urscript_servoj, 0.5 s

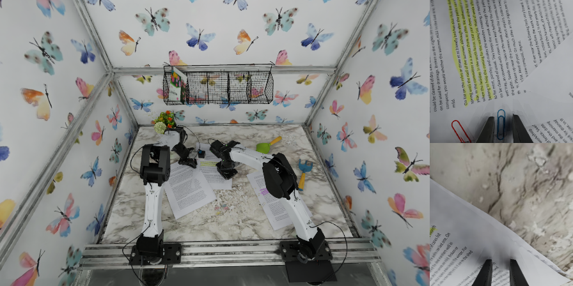R joints 41 138 112 -63 0 96, 349 3 14, 2 3 -100, -82 -58 -3, 20. L joints -7 139 111 -68 30 100, 423 171 20, -16 -48 -87, -96 27 2, 20. Camera -122 73 873, 63 -2 -77, -2 -100 0
servoj([0.7174, 2.4034, 1.9535, -1.0987, 0.0004, 1.6683]) # right
rq_move(201) # right
servoj([-0.1230, 2.4275, 1.9287, -1.1846, 0.5285, 1.7408]) # left
rq_move(202) # left

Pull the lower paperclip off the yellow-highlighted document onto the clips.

servoj([0.7186, 2.4245, 1.9349, -1.0960, 0.0028, 1.6697]) # right
rq_move(202) # right
servoj([-0.1215, 2.4279, 1.8943, -1.1364, 0.5311, 1.7300]) # left
rq_move(226) # left
